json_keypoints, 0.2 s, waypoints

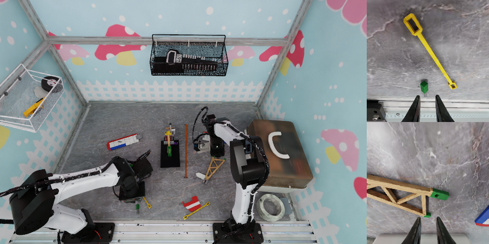R 341 -260 45, -2 -20 -98, 100 -9 0, 21. L 117 120 46, -15 -7 -99, 17 -98 4, 21. Camera -117 -75 883, 63 -1 -78, 0 -100 1
{"right": {"points": [343.9, -235.8, 162.5, 320.5, -258.3, 45.2, 361.6, -262.1, 45.0]}, "left": {"points": [135.2, 127.6, 163.8, 120.3, 99.7, 46.3, 113.4, 140.0, 44.7]}}

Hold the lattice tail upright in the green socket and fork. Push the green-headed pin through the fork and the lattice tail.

{"right": {"points": [336.8, -236.4, 166.3, 312.8, -261.3, 49.6, 353.6, -264.9, 49.1]}, "left": {"points": [134.4, 129.9, 163.0, 118.2, 103.3, 45.3, 111.2, 144.2, 44.4]}}
